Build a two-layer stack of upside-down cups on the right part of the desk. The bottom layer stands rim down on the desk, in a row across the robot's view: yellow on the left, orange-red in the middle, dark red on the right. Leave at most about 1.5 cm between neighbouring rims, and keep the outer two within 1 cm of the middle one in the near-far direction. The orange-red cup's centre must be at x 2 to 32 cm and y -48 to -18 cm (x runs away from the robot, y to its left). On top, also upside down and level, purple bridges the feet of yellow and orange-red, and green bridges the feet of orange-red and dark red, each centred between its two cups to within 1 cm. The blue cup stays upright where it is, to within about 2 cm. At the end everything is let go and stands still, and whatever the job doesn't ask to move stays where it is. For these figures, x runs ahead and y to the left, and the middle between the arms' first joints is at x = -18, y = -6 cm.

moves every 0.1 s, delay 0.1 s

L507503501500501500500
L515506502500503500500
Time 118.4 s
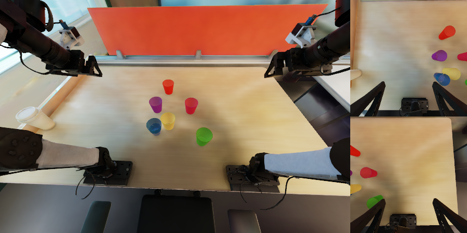C555 R590564336502589546600500497095 L415565345501588548600501497095

L527511502500505500500
L536513502501505500500
L538513503502505500500
L538512504502503499500
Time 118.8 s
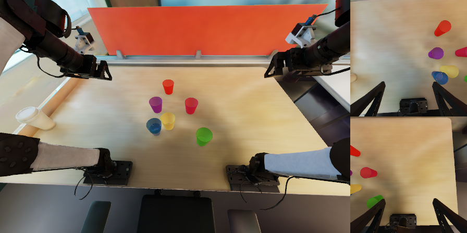C555 R590564336502589546600500497095 L426570345506589546599501486095

L536512506502502499500
L537513507502502499500
L527510506
L528511507502501500500
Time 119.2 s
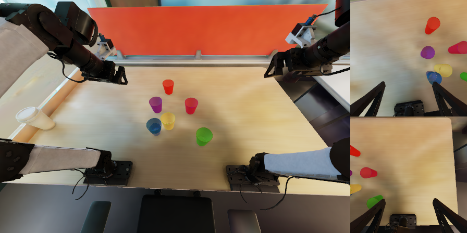C555 R590564336502589546600500497095 L438574346509589545598500480095

L530513508502501500500
L537518508501503500500
L529515507
L529514508501502500500
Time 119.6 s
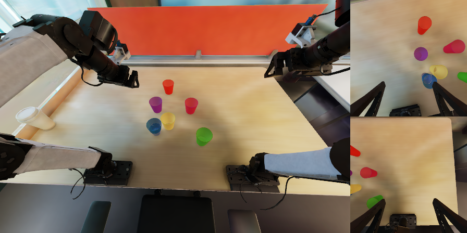C555 R590564336502589546600500497095 L450580347512589545596501474095

L531514508502502500500
L538517507501504500500
L530515506
L530515508501502500500
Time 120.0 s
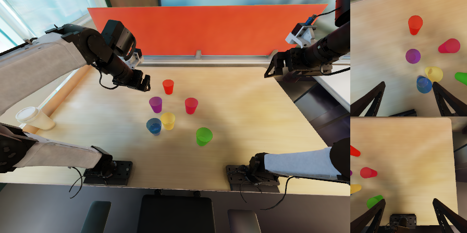C555 R590564336502589546600500497095 L461584348515588544595501467095

L532515507502502500500
L538518507501504500500
L531515506501503500500
L530515507501503500500
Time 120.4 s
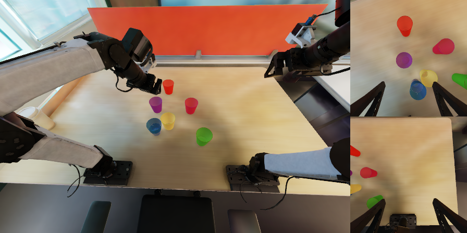C555 R590564336502589546600500497095 L471588349517588544593501463095

L533514507501503499500
L539517507501504500500
L533514506501503500500
L534510508502503499500
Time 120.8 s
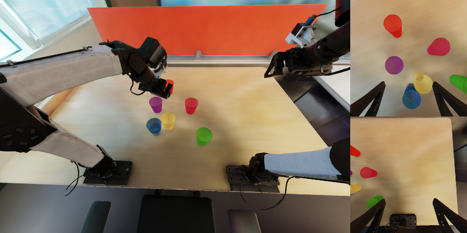C555 R590564336502589546600500497095 L481595350519589541590501457095

L536505510503504498500
L543506511504505497500
L536506509503504498500
L536508507502504498500
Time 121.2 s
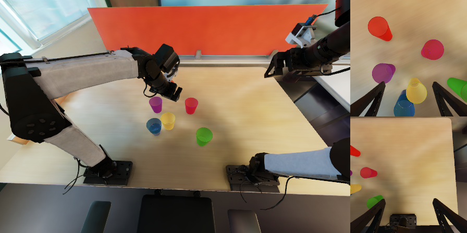C555 R590564336502589546600500497095 L493601352522589540587501451095

L537508508502504498500
L543509509503505498500
L536508507502504499500
L531510506502504499500
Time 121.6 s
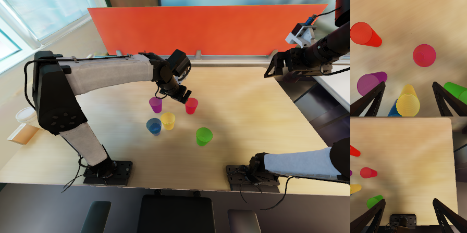C555 R590564336502589546600500497095 L503605353524589539585500447095

L526508506502504499500
L525509506502504499500
L523508505502504499500
L521507504501504499500
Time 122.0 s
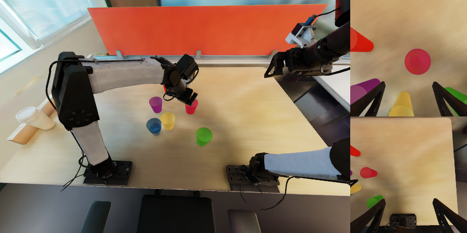C555 R590564336502589546600500497095 L510609354526589539583500444095

L518504503501504499500
L515503503501504499500
L513505501501505499500
L511506500501505499500
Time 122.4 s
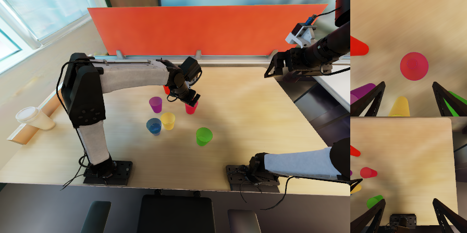C555 R590564336502589546600500497095 L513612355527588539582500443095

L511508500501505499500
L509510499500505500500
L507511497499504501500
L504511496499503502500
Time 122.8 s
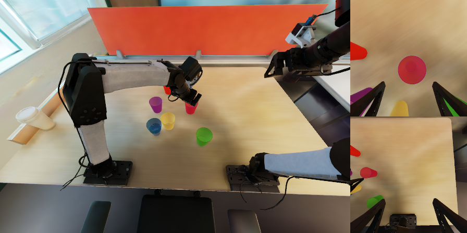C555 R590564336502589546600500497095 L515611356530587539580499441095

L503510496499503502500
L503509496499503502500
L502509496499502502500
L502509496499502502500
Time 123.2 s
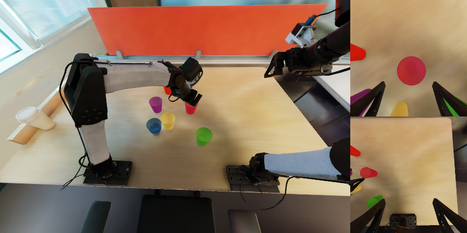C555 R590564336502589546600500497095 L516612356530587539580500440095

L501508496
L501506498
L500502499
hold
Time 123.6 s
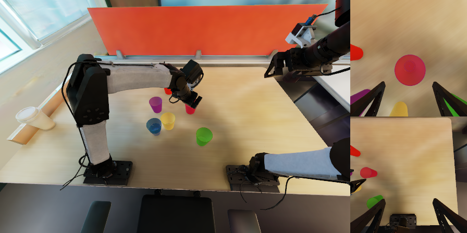C555 R590564336502589546600500497095 L516614355529588538579500439095

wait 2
L508507507
L515516515
L518524519
L518524520
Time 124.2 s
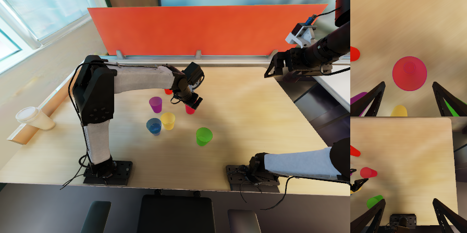C555 R590564336502589546600500497095 L519621357528589536579501438095

L513514517
L512504516503500496500
L510495514503500496500
L509491512503499496500
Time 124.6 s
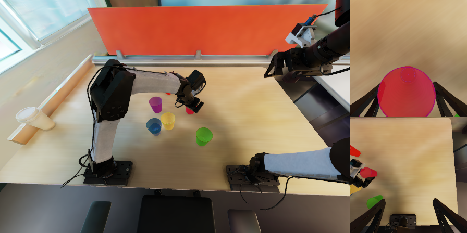C555 R590564336502589546600500497095 L521628359527590535578501438095

L506490510502499497495
L504491508502499498495
L503493507501499498490
L502494507501499498490
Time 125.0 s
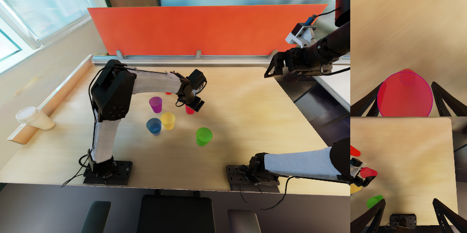C555 R590564336502589546600500497095 L523627360529589537578500437087

L501495506501499499490
L500497504501499499490
L500499502500499500490
L500500501500500500490
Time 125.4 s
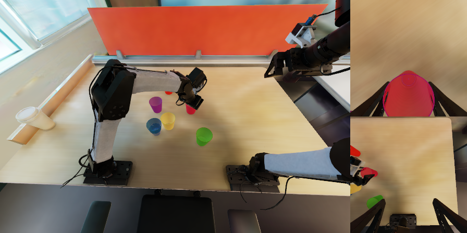C555 R590564336502589546600500497095 L523626361530588538578500438074

L500500500500500500490
L499500500500500500495
L499500500500500500495
R497501501500500502495 L499493500499499498495
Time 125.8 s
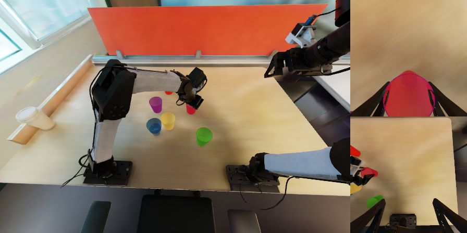C555 R590564336502589546600500497095 L523626361530588538578500438073

R494501502500500504495 L499486500498499496505
R486503506501501510490 L499472500495497490500
R479505509502501516492 L498458500493496485500
R470508513502501523495 L496448500491494479500
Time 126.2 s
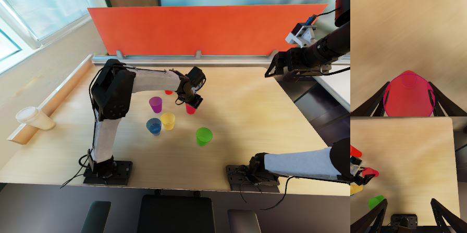C555 R589564337499588547600503496085 L522625362531588535579496439074

R463509516503501527500 L496440501491494474500
R458508519503501530500 L495443500490493472500
R455507520504501531500 L493455498489494471500
R455504520505501531500 L493466496487495472500
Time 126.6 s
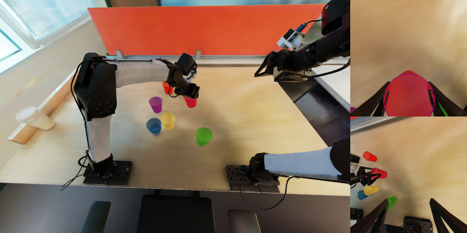C555 R579569341477585548596529494083 L519611365550581531580470448074

R455503520505502532500 L494470496487495471500
R455499520506502532500 L497465498488495470500
R455495520507502532500 L497460498490495469500
R456492520508502532500 L498455499491496468500
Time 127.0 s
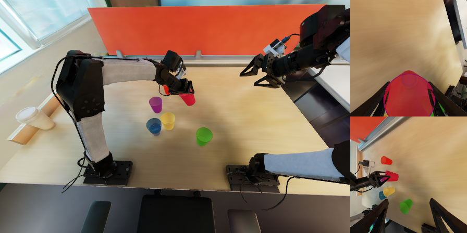C555 R569574346459577548585551491083 L514609366563574525576449460074

R456491520509502532500 L498454499491496468500
R457490520509501532500 L497454500491496468500
R457488520509501532500 L497454500491496468500
R458486522510501532500 L496454499491496468500
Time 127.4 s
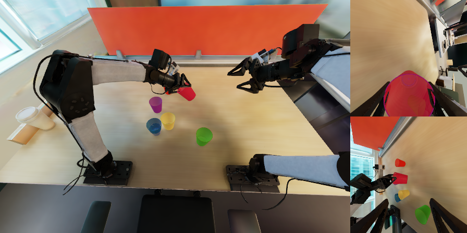C555 R557578350441562552567574489083 L511602369578558524562426474074

R458485522510501532500 L495453499491496468500
R459483522510501532500 L494451499492496468500
R460480522511502532500 L493450499493496468500
R462478522512502531500 L494449499494497469500
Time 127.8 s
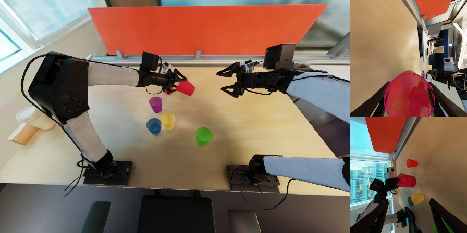C555 R545582355428542555543590488083 L507597371589539525542410489074

R465478521511502529500 L495451498495497471500
R473477518510501524500 L497454497497498476500
R478475515510502519500 L500459495499499480500
R483475513510502515500 L502464494500500483500
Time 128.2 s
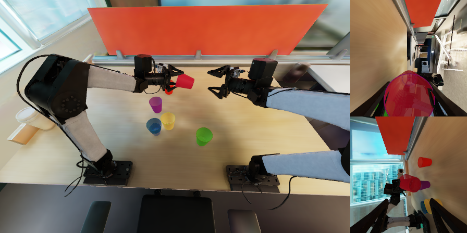C555 R534583360421519558517598491083 L505589373594519529519402501074

R484480511509502513500 L503470493500500486500
R487486509507502511500 L502476492500500488500
R490490507505502509500 L502480492500500490500
R491489506505502507500 L503485493500500492500
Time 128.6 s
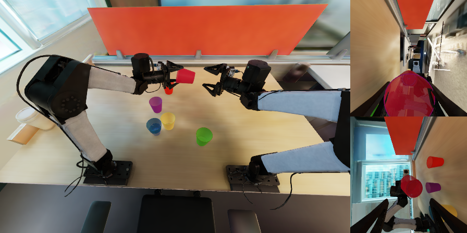C555 R530581361419510558508600494083 L505584373595510531510401503074

R491490505505502506500 L505487494500500493500
R491492504504502505500 L507489493500500493500
R492494504503502504500 L508493493500500495500
R496495503503502503500 L506496493500500496500
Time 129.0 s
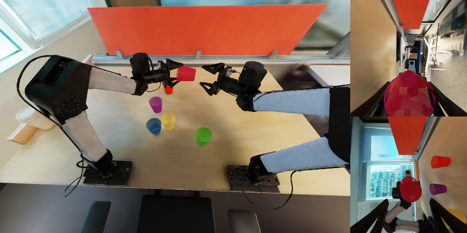C555 R527579362419504559503600496083 L506581373595505531504400504074

R498496503503501502500 L504499495
R499496502 L502500496
R499498502 L502500495
R499498501 L502500495
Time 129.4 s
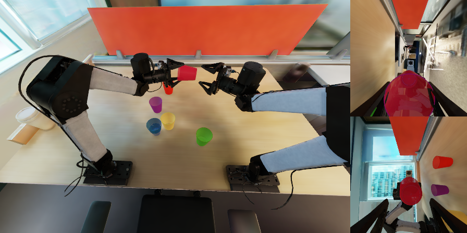C555 R527579363420502559501600497083 L507580372595503531502400504074

R499498501 L502500495
R499498501 L502499495
L501498497
L500497498
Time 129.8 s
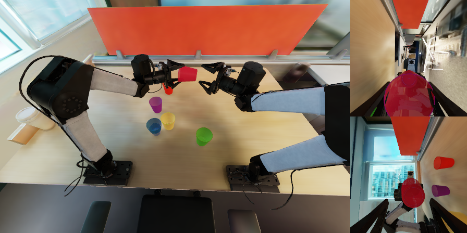C555 R526578363420501560501600499083 L508581371595503531502400504074

L499497499
L499497500
L500498500
L500498500
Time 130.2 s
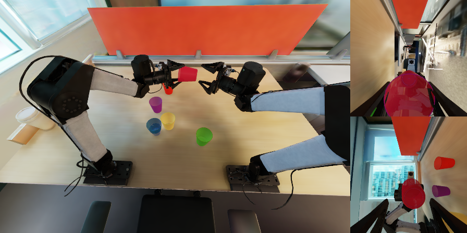C555 R526578363420501560500600499083 L508581371595502531501400504074

L500498500
L500498500
L500498500
L500498500
L500498500
L500498500
hold
L500498500
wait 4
R491505503
R482509506499499500500
R476508507
R476498509
R483486510505501501500
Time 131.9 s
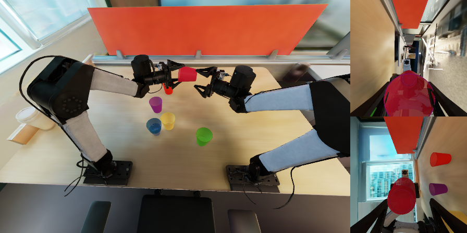C555 R520584363419505558502600494083 L508581371595503531501400504074

R486485509505501501500 L500496499
R494487508504502501495 L500497499
R497488507504502501495 L500497499
R499489505504501501490 L500498499
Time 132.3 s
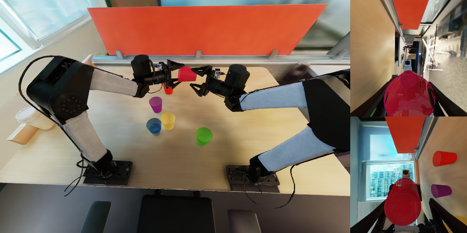C555 R516583365419504558502600496078 L507581372595503532502400504074

R499490505503501501490 L500498499
R500492504503501501490 L500498499
R500494504502501500490 L500498499
R500496504501501500490 L500498499
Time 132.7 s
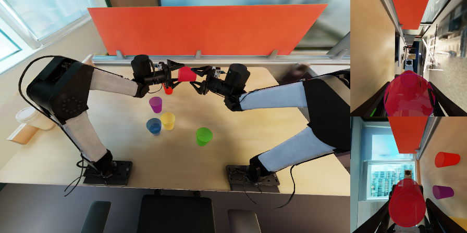C555 R516581365419502558501600498063 L507581372595503532502400504074

R500498503500500500490 L500498499
R500499502500500500490
R500499502500500500495
R501499501500501500495 L501499498
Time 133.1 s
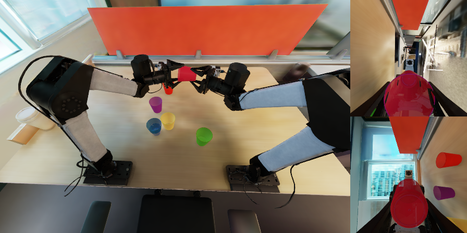C555 R516581366419501558501600499060 L507581372595503532501400504074

R501499501500501500495 L501499498501501500514
R501499501500501500505 L501499498501501500513
L501500499501501500508
L500503501
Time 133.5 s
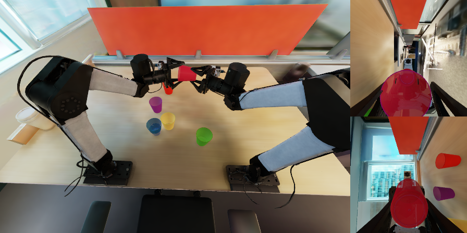C555 R516581366419502559501600498061 L507580371595501531501400503086

L500504502
L500505502
R507500497 L493505503499499501509
R513501496500499499500 L486505505499499502509
R527505494499498494500 L477508509501500506505
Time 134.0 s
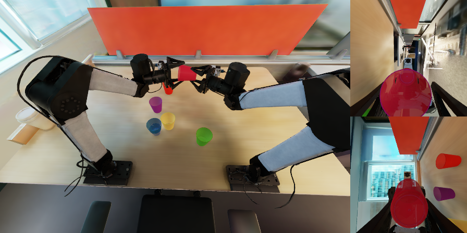C555 R516581366420502559501600498061 L507579371595501530501400502094

R538509492499498489500 L470512513502500511500
R531507490500497490500 L476511511501500510500
R528512487499495484500 L484513511503501515500
R528520486497493479500 L489518510505503520500
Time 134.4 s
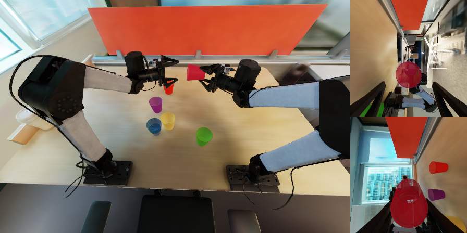C555 R528582368422510562510599497061 L499581375595508531509400499094

R534523486497492474500 L489523513506503525500
R540519489498493472500 L487529513506503528500
R539521487498492471500 L484536514505502530500
R537525484496491471500 L483544514503502532500
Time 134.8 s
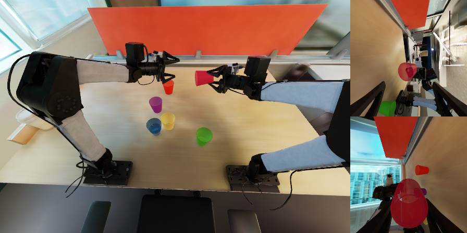C555 R540588368427532560535593493061 L499579379593523529529405484094

R538527483495491471500 L482551515502501533500
R539527483495491471500 L480557516500500534500
R541530485494492471500 L478558514500500534500
R543533486493493470500 L477554514501500534500
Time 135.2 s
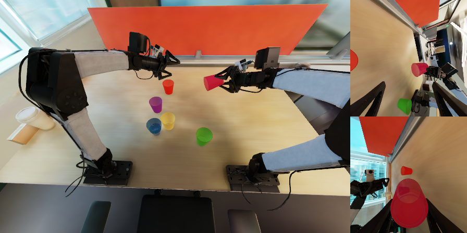C555 R551592367435550557557582494061 L497584383586542530549416476094

R544534486492493470500 L477550513502501534500
R544531486493494470500 L477548513502501534500
R545529487494494471500 L476548513502501534500
R545528488494494471500 L478549511502501534500
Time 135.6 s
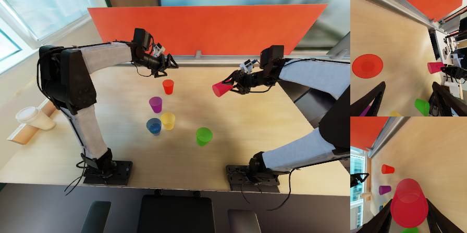C555 R566601365453572551581559492061 L492591390570563535572438468094

R547526490494495471500 L478548510502501534500
R547525492494495470500 L478547511502501534500
R547524492494495471500 L477544512503501534500
R544522493495496473500 L477542511502501532500
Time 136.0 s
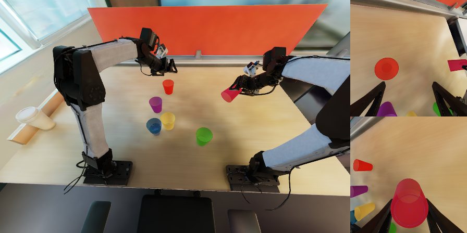C555 R577607364471583547593536493061 L489597394554575539583460462094

R535517494495497479500 L479537507500500527500
R527517494496497483500 L480537505499500523500
R521519495497497486500 L482536503499499520500
R517520495497498488500 L484535502498499518500
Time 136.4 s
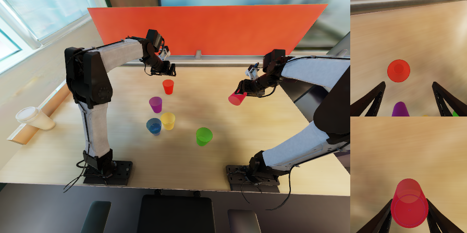C555 R588612364490589544599513495061 L486603398536582544589483458094

R514521495497499490500 L486534502498499516500
R511519495497499493500 L488533501497499514500
R508517496498499495500 L489531500497499512500
R505516496498499496500 L490531500496499511500
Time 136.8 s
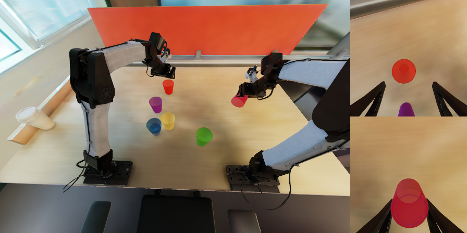C555 R591616364498591542600505495061 L485606398530584545590491457094

R503516496498499497500 L491531499496499510500
R502517496498499497500 L491533499496499509500
R502516495 L491532499496499508500
R501513495 L491530498495498507500
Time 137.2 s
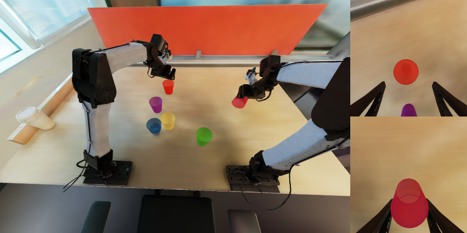C555 R593619364501591542600501495061 L484607399526584547590496456094

R499510496 L491529496494498507500
R499508496 L492529496494498506500
R498508495 L492529495494498506500
R498509494 L493529495494498506500
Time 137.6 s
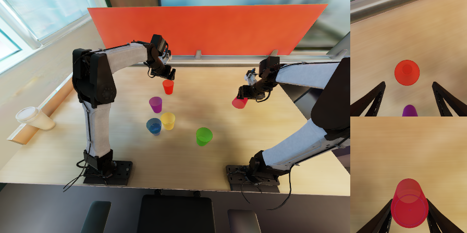C555 R593619364502590543600500495061 L484608399525584547590497457094

R498509494 L493526495494499505500
R498507495 L495518496496499504500
R499504497 L496507496497499502500
R499502499 L498500497
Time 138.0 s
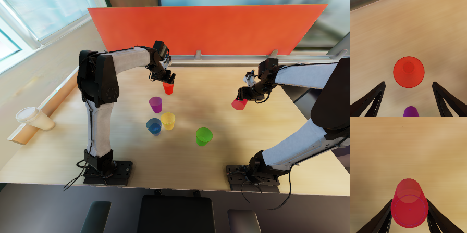C555 R593621363502591541600500496061 L482615398521588543591499458094

L499498499
L500497500
L500496500
L501496501
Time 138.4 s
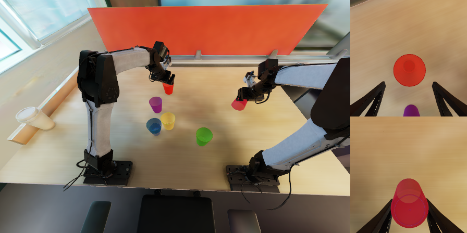C555 R593622362502591541600500496061 L482616398520588542591500458094

L501496502
L501496502
L501496502
L501496502
L501496502
L501497501
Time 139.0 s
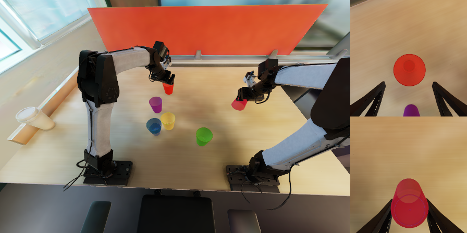C555 R593622362502591541600500496061 L482615398520588542591500458094

hold
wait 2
R500504498 L505507509
R500508496500500499500 L510514518
R500512496 L512525522
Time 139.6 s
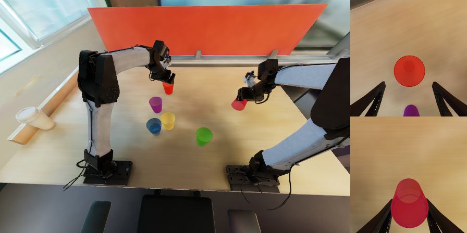C555 R593623362502591540600500496061 L483614401521587544591500458094

R500512499 L510537518
R501508502 L506536510
R501506504 L505525509
R501502503 L505511508
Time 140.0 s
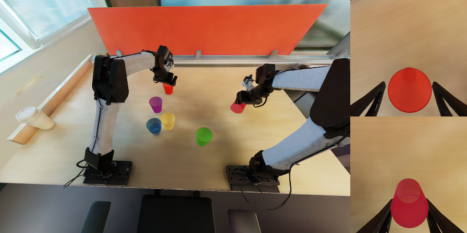C555 R593627361502592540600500496061 L485624404520589541591500458094

R501500503 L505503508503500499500
R501499502501500499514 L504501506503500499495
R501500501501500499514 L503503503501500499495
R501500500501500499510 L502505502501500500490
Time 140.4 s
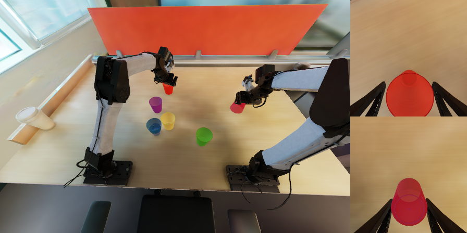C555 R593627362502591541600500496073 L486625406520588543591500458090

L502505501500500500490
L502505501500500500490
R501498500 L501506500499500500490
L500505499499500500490
